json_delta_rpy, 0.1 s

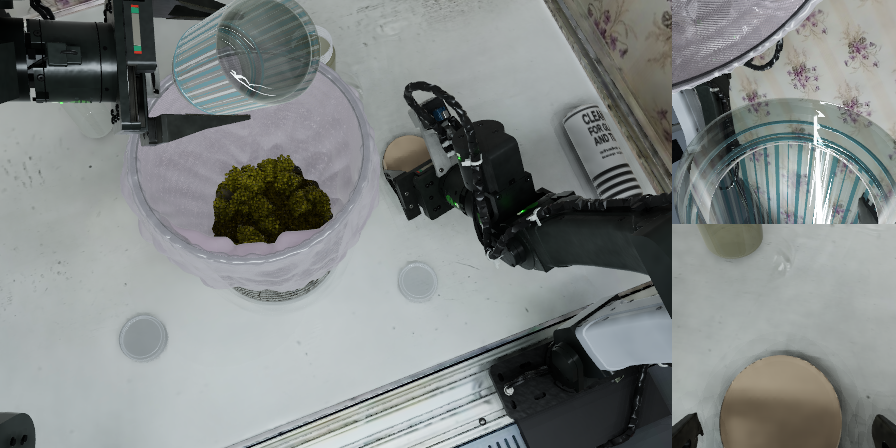R 322 -234 37, 75 16 -64, 21 -98 0, 92. L 313 -13 397, -13 -93 -36, 86 -28 42, 76. Camera 13 9 835, 31 -12 -94, -35 -94 0

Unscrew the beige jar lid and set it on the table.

{"right": {"position": {"x": 3.8, "y": 1.8, "z": 13.7}, "rotation": {"roll": 0.6, "pitch": -2.2, "yaw": 0.1}, "grip": 1.00}, "left": {"position": {"x": 13.4, "y": 25.7, "z": -0.8}, "rotation": {"roll": -1.2, "pitch": -7.6, "yaw": 2.4}, "grip": 0.38}}
